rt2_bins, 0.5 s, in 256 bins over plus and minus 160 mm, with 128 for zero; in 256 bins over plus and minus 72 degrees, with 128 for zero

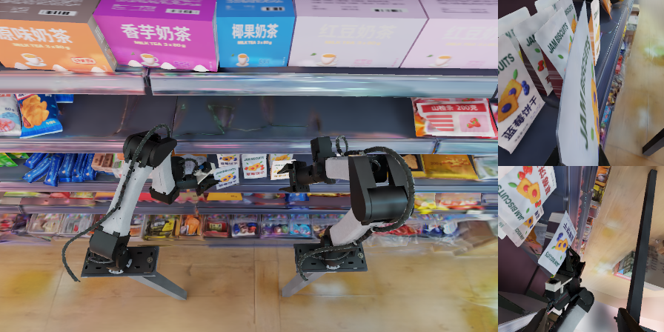R 253 -183 240, 19 66 -73, -95 -7 -32, 54. L 336 48 101, 28 -89 -36, -96 -29 -3, 24. Camera -181 -45 1111, 49 -3 -87, -2 -100 2

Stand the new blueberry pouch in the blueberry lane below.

0 128 128 129 128 128 128 107 128 128 128 128 128 128 217
